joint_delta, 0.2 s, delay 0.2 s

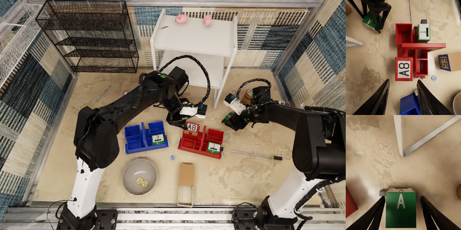R joints -3 110 62 -20 -22 -43, 411 -267 24, 37 35 -86, 69 -73 0, 72. L joints -37 130 118 -66 26 65, 345 -48 115, -14 -47 -87, -97 26 1, 52. Camera -2 0 744, 52 1 -86, 0 -100 -1

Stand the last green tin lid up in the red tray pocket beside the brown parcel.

R503500491507511507500 L500500500500500500499
